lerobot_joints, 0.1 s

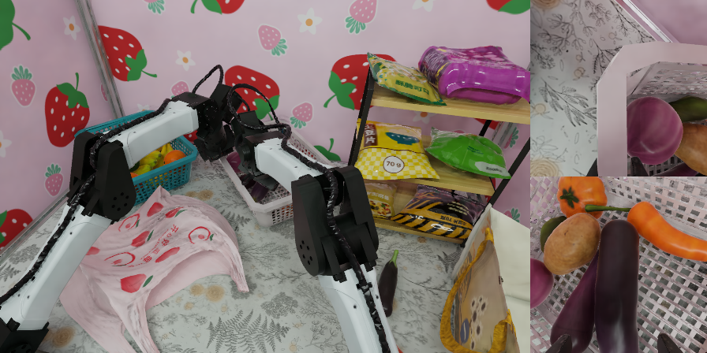R joints 35 142 127 -38 22 51, 538 5 86, 67 3 -74, -28 -92 -29, 59. L joints -20 148 146 -59 -19 -58, 584 148 95, 53 14 -83, 60 -76 26, 18. Camera -106 -143 615, 75 18 -63, 23 -97 0
{"right_j1.pos": 35.3, "right_j2.pos": 141.6, "right_j3.pos": 126.6, "right_j4.pos": -38.0, "right_j5.pos": 21.8, "right_j6.pos": 50.6, "right_grip.pos": 65, "left_j1.pos": -20.3, "left_j2.pos": 148.4, "left_j3.pos": 146.1, "left_j4.pos": -59.0, "left_j5.pos": -18.5, "left_j6.pos": -57.7, "left_grip.pos": 19}

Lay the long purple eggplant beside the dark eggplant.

{"right_j1.pos": 34.1, "right_j2.pos": 148.6, "right_j3.pos": 133.6, "right_j4.pos": -36.5, "right_j5.pos": 21.7, "right_j6.pos": 48.2, "right_grip.pos": 65, "left_j1.pos": -20.3, "left_j2.pos": 148.4, "left_j3.pos": 146.1, "left_j4.pos": -59.1, "left_j5.pos": -18.5, "left_j6.pos": -57.8, "left_grip.pos": 14}
